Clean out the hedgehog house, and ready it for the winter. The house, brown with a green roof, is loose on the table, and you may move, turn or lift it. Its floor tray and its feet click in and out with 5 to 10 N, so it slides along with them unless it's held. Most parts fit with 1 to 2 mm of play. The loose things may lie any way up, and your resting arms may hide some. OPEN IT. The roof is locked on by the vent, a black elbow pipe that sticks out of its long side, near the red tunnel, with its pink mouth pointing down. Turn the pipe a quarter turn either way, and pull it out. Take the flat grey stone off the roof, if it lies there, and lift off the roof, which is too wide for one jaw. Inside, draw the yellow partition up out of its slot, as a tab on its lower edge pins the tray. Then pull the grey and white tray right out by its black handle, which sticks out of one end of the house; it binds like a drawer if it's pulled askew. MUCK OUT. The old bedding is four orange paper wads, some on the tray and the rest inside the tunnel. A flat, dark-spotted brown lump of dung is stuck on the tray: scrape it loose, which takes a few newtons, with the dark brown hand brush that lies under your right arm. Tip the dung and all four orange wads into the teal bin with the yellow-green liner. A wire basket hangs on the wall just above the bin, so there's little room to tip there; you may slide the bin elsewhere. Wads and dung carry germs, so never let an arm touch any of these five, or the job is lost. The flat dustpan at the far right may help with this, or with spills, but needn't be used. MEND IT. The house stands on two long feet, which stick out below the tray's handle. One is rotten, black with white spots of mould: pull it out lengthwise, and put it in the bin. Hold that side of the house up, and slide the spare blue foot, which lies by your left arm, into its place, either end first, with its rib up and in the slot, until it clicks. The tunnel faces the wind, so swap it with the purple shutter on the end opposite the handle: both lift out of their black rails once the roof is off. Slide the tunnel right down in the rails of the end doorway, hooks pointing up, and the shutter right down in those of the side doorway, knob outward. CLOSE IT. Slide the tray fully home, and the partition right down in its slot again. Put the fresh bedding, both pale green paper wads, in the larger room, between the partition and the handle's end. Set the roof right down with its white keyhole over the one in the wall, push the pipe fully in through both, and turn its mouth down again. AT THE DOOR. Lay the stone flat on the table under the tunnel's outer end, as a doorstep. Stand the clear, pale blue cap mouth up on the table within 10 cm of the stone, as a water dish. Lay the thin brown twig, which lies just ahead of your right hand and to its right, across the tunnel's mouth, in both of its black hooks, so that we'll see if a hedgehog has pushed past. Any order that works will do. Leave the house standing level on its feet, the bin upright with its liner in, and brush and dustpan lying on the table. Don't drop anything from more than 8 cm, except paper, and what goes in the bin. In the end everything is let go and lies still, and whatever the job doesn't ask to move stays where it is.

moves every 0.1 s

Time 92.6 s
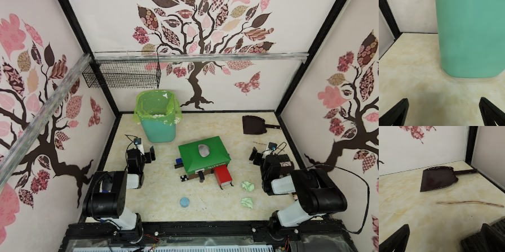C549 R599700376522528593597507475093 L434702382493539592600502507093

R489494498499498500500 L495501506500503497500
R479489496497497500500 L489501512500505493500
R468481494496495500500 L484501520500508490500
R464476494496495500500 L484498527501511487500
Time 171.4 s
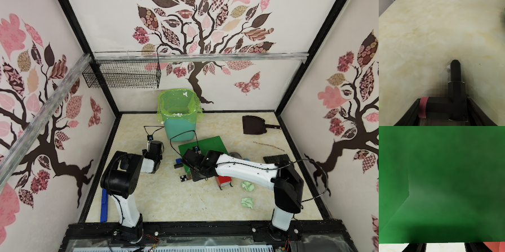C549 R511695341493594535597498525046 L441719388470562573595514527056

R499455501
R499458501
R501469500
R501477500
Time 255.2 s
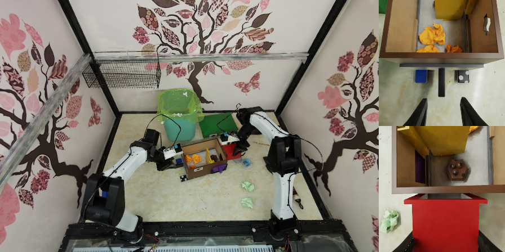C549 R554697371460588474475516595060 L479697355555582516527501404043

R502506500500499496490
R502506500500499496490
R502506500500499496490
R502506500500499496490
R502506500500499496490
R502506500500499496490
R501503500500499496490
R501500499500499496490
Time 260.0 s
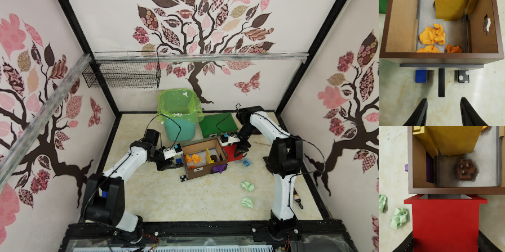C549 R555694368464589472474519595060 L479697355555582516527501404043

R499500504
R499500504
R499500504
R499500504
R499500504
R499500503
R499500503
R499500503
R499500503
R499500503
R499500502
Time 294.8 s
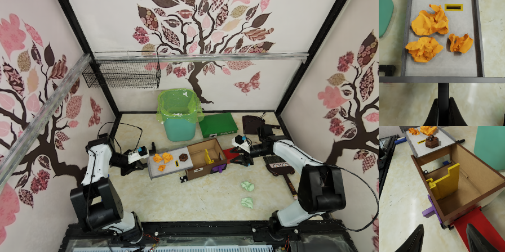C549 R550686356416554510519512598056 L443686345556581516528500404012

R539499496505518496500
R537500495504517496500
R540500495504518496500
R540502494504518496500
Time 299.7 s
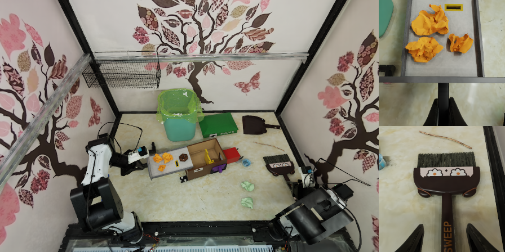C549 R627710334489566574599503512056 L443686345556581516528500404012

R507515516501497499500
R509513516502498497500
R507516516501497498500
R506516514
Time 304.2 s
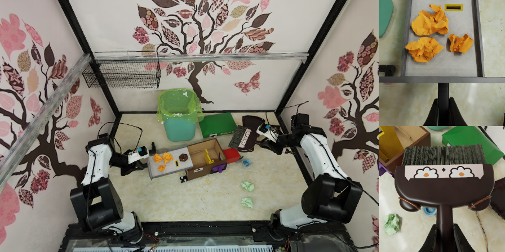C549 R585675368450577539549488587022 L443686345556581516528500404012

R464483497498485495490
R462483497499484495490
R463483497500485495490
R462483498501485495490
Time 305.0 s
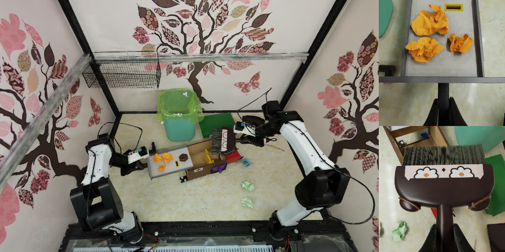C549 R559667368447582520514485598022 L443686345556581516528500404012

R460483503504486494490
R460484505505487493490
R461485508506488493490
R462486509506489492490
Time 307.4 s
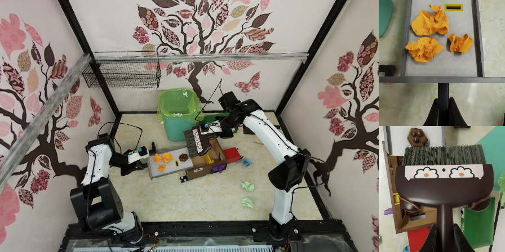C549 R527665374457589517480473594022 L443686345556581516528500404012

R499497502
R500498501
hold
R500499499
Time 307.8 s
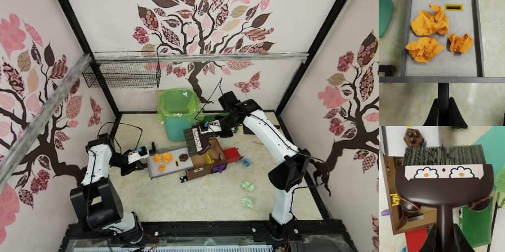C549 R527664375457588518481471594022 L443686345556581516528500404012

R501499498
R501499498
R501499498
R501498498
R501498498
R500498499
R500498499
R500497499
R500497499
R500497499
R501497499
R501497499
R501498499
hold
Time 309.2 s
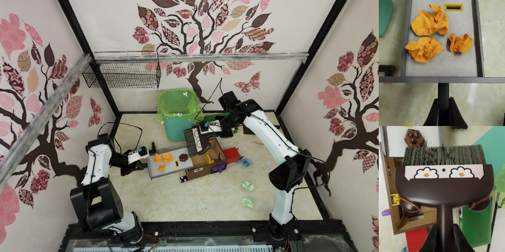C549 R527664375457588518481471594022 L443686345556581516528500404012

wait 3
R500504500
R500507500
R500507500
R499508502
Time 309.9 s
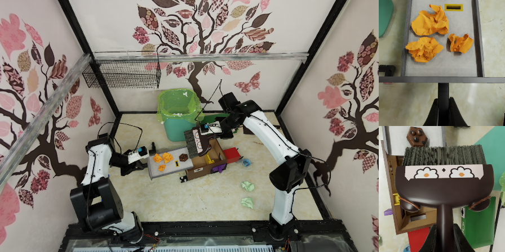C549 R528666374457589517481473594022 L443686345556581516528500404012

R498507504
R498506504
R498506504
R497506504
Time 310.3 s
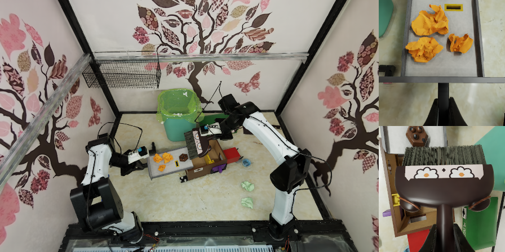C549 R528668374458589517481473594022 L443686345556581516528500404012

R498505504
R497505504
R497507504
R498507504
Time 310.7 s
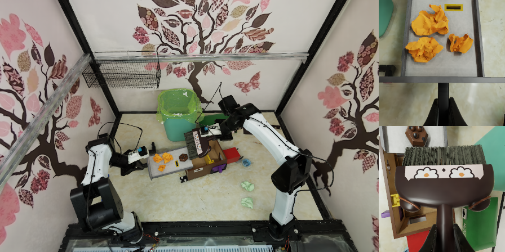C549 R527669374457589517481472594022 L443686345556581516528500404012

R497510504
R497512504
R498511504
R498510504
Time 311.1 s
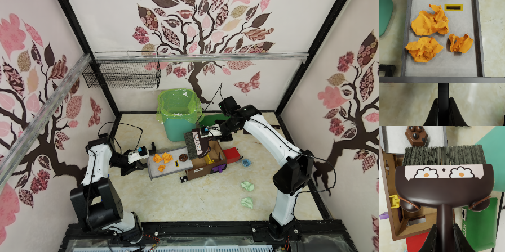C549 R527669373456588518481471594022 L443686345556581516528500404012

R498510505
R498510505
R498510504
R498510505
R498510504
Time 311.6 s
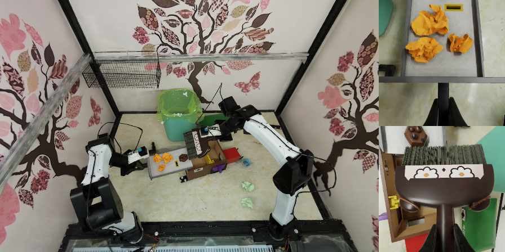C549 R527670374455588519481470594022 L443686345556581516528500404012

R499509503
R500500500500500500490
R500500500
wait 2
R495500499
R491499499499500499490
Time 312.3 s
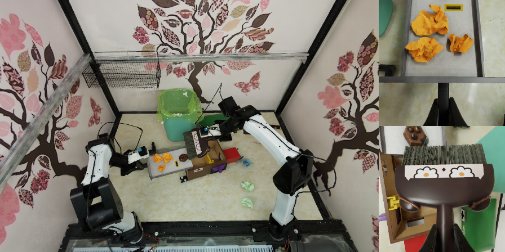C549 R526670374455587519481470593022 L443686345556581516528500404012

R486498497498499500490
R484498497497499502490
R483497495496498504490
R482496492496498506490
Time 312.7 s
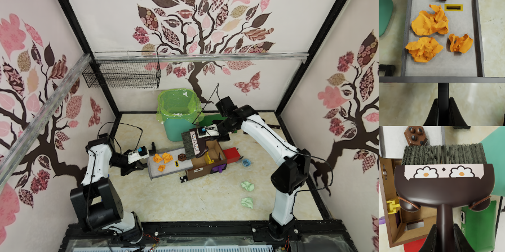C549 R524670374456588519481470594022 L443686345556581516528500404012

R478495490495497507490
R474495489495496509490
R470494487495494511490
R467494486494493512490
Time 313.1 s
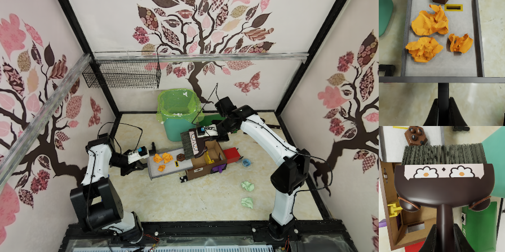C549 R522670373454587517481471594022 L443686345556581516528500404012

R470494487494493511490
R482494492495496508490 L498502501
R492491498498499506490 L497502501
R494489499499499506490 L497502501
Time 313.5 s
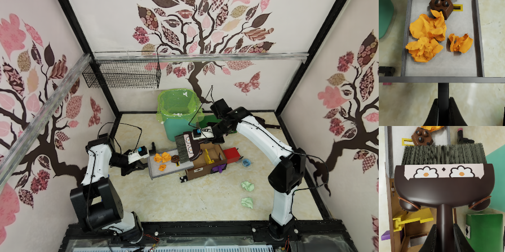C549 R517671370450586512479474594022 L443686345558580516528499404012

R499482501501501502490 L497502501
R504475503502502498490 L497502501
R512474506503503496490 L497502501
R519480505502504494490 L497502501
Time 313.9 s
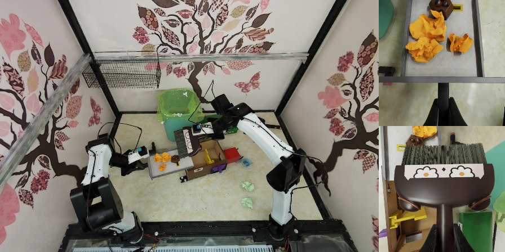C549 R517664373449584517480470593022 L443686345558580516528499404012

R524491502500504492490 L497502501
R524496502499503492490 L497502500
R519497502500502494490 L498502500
R516498502500500496490 L498502500
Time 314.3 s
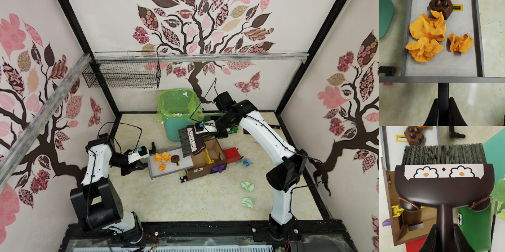C549 R521663373454587518482471594022 L443686345557580516528500404012

R514499501500500497490 L498502500
R515499501
R515499502
R515499500
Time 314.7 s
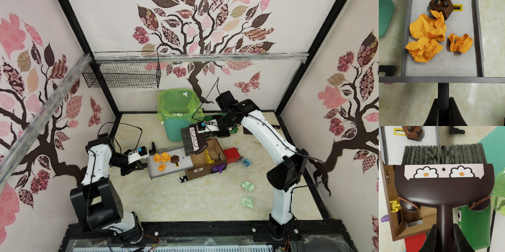C549 R524663375455587519482470594022 L443686345556581516528500404012

R514500499
R511500497
R508498495
R506496495
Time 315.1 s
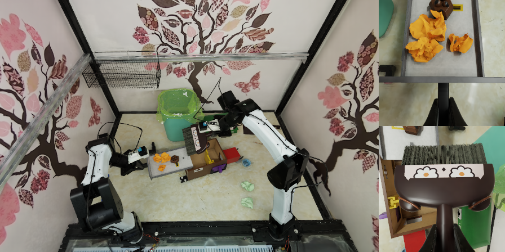C549 R526664376456588519482471594022 L443686345556581516528500404012

R506496495
R506496495
R506496495
R505496495
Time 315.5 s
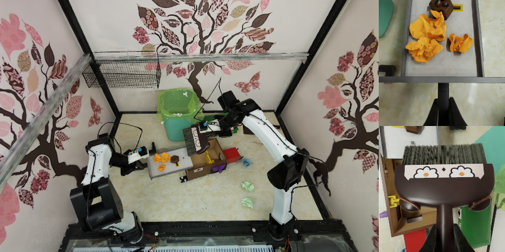C549 R526664376456588518481471594022 L443686345556581516528500404012

R504496495
R502495496
R501495496
R501495498
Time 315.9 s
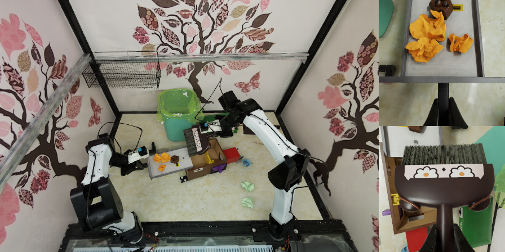C549 R527664375457588518481472594022 L443686345556581516528500404012

R500497499
hold
hold
hold
R512497500
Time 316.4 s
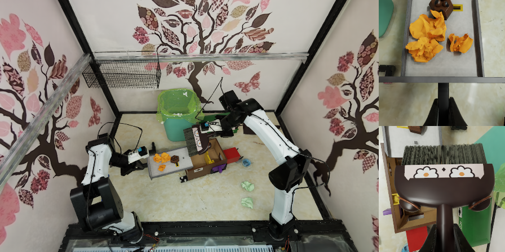C549 R527663374456588518481471594022 L443686345556581516528500404012

R525493499499501501490
R538494497498502502490
R543495493497503503490
R543497489497503504490
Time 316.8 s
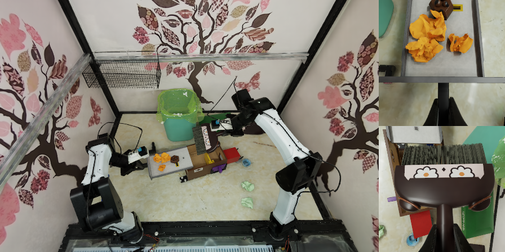C549 R540661374456588519486473595022 L443686345556581516528500404012

R527499491497501504490
R525503491497502505490
R528507492497505505490
R534510490496507506490
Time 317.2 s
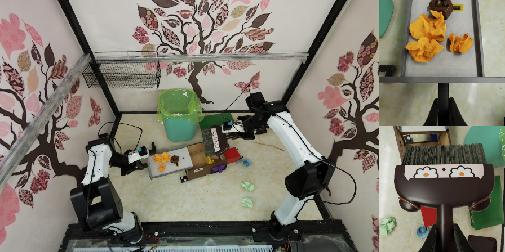C549 R551663370453587517493478597022 L443686345556581516528500404012

R527504496499506506490
R526504500501508507490 L500491501
R527507500501509507490 L500482502
R531510499499512508490 L500475503
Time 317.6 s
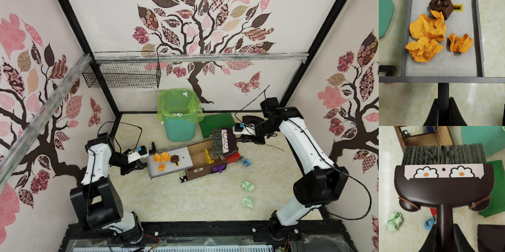C549 R563666367451585520506480598022 L443684345556581516528500404012

R533509502500514508490 L512471509500497499490
R530508504501514508490 L524473512499495497490
R527508504500514508490 L535473515498493495490
R517505505500510506490 L526477512499492495490
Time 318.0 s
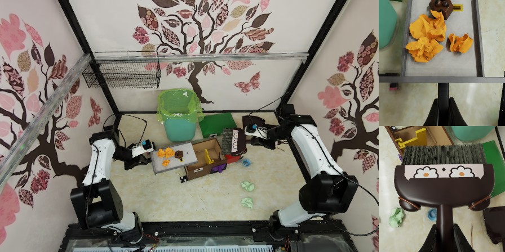C549 R575669366450582528522481596022 L449679348557581514528497404012

R517506505500510506490 L526473515502490495490
R519508504500512506490 L529470517503490494490
R524510502499514507490 L537464520505490493490
R521507504500512506490 L531466518506492494490
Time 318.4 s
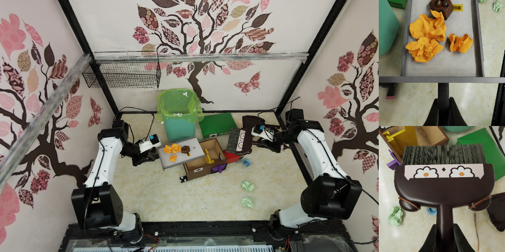C549 R582672366451581533535483592022 L458675350557580515534493406012

R520508503501512506490 L529463518506490493490
R521511501501512506490 L529459518506490493490
R526514499501514507490 L533453519506490492490
R522509502501512506490 L526458516507492493490
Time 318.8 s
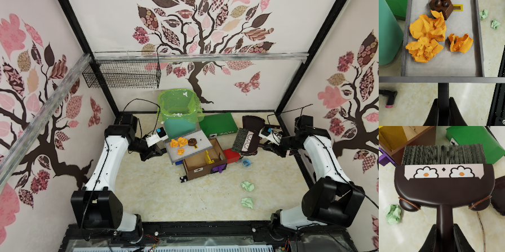C549 R591676364453579540549486586022 L467667353559578518540491409012

R521511501502512506490 L524457516507490494490
R522514498503512506490 L524455516507490494490
R526519494503514507490 L528448518508489494490
R522513498503511505490 L520455518509490496490
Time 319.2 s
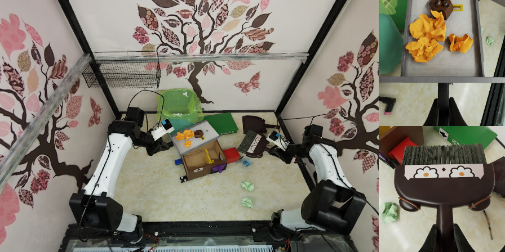C549 R599681360456577547561487578022 L476657355562575522545489411012

R520513499504511505490 L517457521508487497490
R521515497504512505490 L517458523507484499490
R524521492504514506490 L520452527507482499490
R520515496503511505490 L515460524507485499490
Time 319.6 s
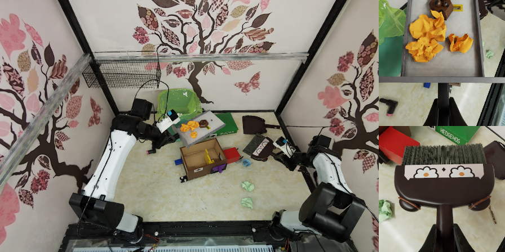C549 R606687356460574554572489569022 L483647358560575529553490416012

R521515497504512505490 L511465527507481499490
R523516495505514505490 L510468530507478500490
R523518493504515506490 L511468531508478500490
R526520492504517506490 L511466537510476500490
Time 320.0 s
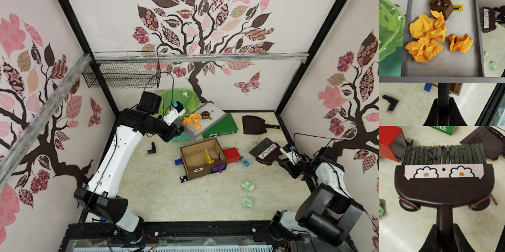C549 R613694352467572561582491556022 L488642363554576536565490425012

R528520493504519507490 L508467541512473500490
R522516495504515506490 L505471538512476500490
R524517494504516506490 L505473540513474499490
R526518495505517506490 L506472544515472499490
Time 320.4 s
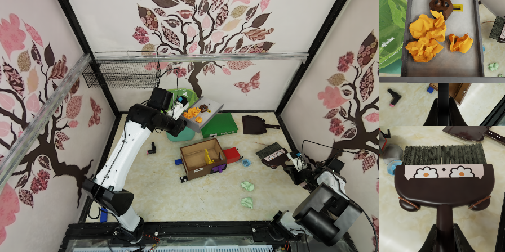C549 R621700347475570567591494540022 L491641369542579544578493438012

R521517495504515506490 L506470541516476498490
R521523495504515506490 L507470543518476497490
R520528496504514506490 L505469543519475496490
R517531496503513506490 L506467542520476495490
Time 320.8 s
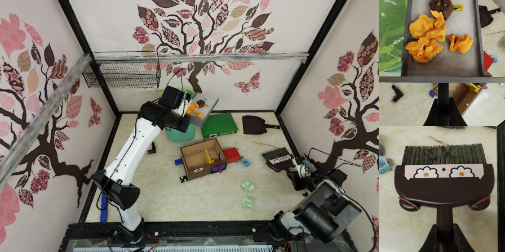C549 R626708343483568572597499524022 L495643375531579552588497452012

R514531498503510505490 L509467546522473494490
R510527503504506502490 L510467548523470493490
R508525505504503501490 L512467550525467491490
R506523506503501500490 L513466550526466490490
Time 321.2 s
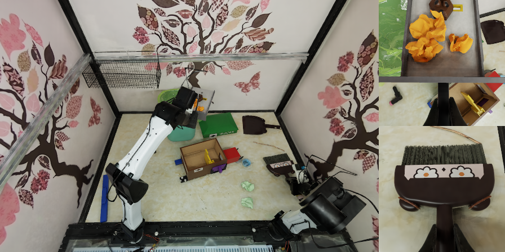C549 R628718341486567573598502517022 L500645383518576562596501471012

R506513507503500500490 L511466547527465488490
R504506506503500500490 L510465546528465486490
R502502505 L508466543528465483490
R500503504 L507466541528466481490
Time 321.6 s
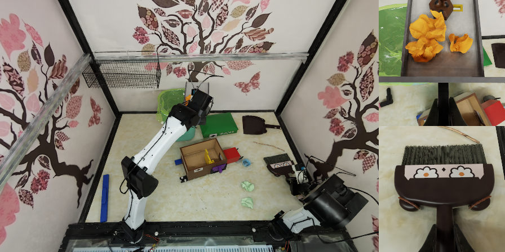C549 R629719342488566574598499517022 L506648392505569573600499495012

R499504503 L505467540527467479490
R498504502501500503490 L504466536526470478490
R498504501 L501465531524474480490
R498502501 L498464526521478481490
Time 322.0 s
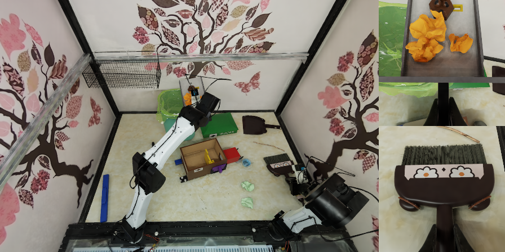C549 R629720343487566574599501517022 L509651399496562578598486515012

L497464524520481483490
L497464522519483484490
L496467521518484486490
L495468520517486487490
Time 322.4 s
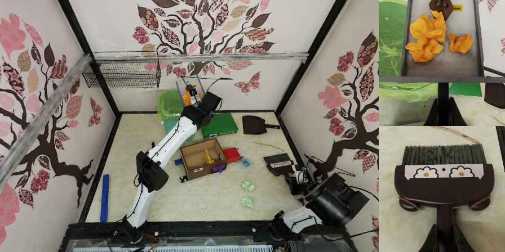C549 R629720343487565575599501517022 L511652402495560580594476524012

L494469519516486487490
L493469520516487487490
L494468519516488488490
L494468517515490491490
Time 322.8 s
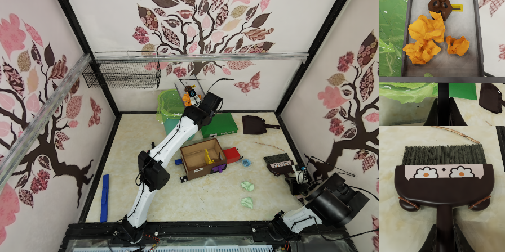C549 R629720343487565575599501517022 L512653404496560580591470528012

L493467515515491493490
L492466515515491494490
L492466514515491494490
L491467514514492495490
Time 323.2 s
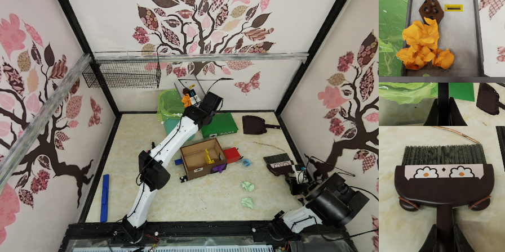C549 R629720343487565575599501517022 L512652404496559581590467528012

L491469513514492496490
L492475511511493497490
L494483507508495498490
L496488503505497499490
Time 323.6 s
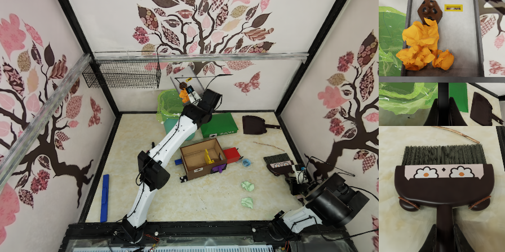C549 R629720343487565575599501517022 L511645407493550586587461530012

L499495501
hold
hold
L501501499
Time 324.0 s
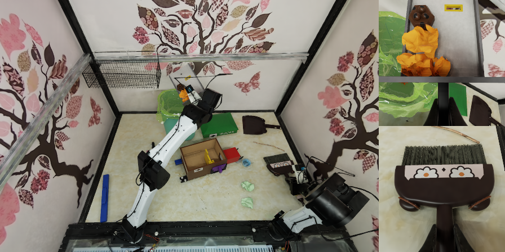C549 R629720343487565575599501517022 L510644408492549587586460531012

L501501499
hold
hold
L501501499
L501502499
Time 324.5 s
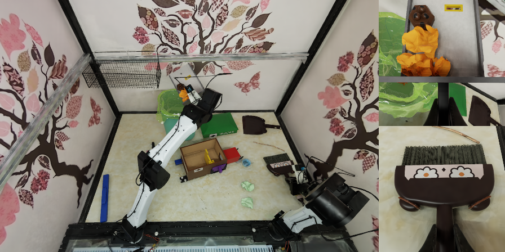C549 R629720343487565575599501517022 L510643408492548587586460530012

L500503499
L501504499
L501504499
L501503499
L501503499
L501503499
L501503500
L501503500
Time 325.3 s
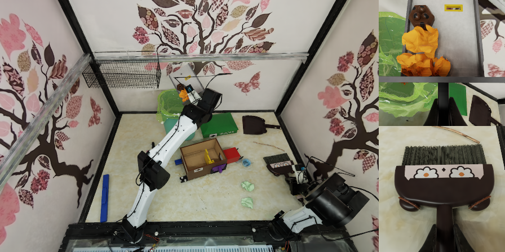C549 R629720343486565575599501517022 L510644408492549587587460530012

L501502500
L500502500
hold
hold
